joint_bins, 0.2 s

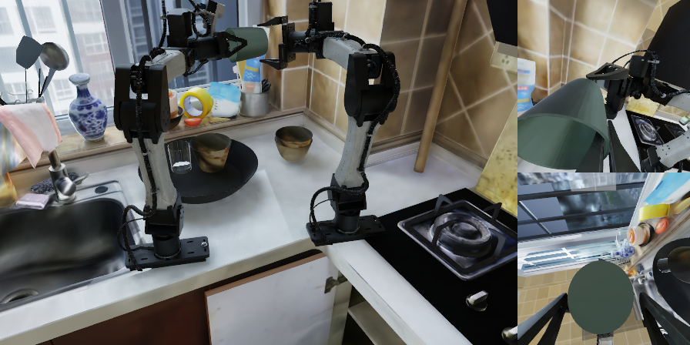R joints 2 81 80 -11 -52 87, 392 -86 599, 58 81 -12, -16 -4 -99, 93. L joints -16 82 76 6 58 -19, 344 -18 614, 28 -96 0, -91 -27 33, 5. Camera -756 150 898, 83 -16 -53, -19 -98 0

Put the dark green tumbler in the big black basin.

111 121 132 95 118 103 255 128 128 128 129 128 128 0
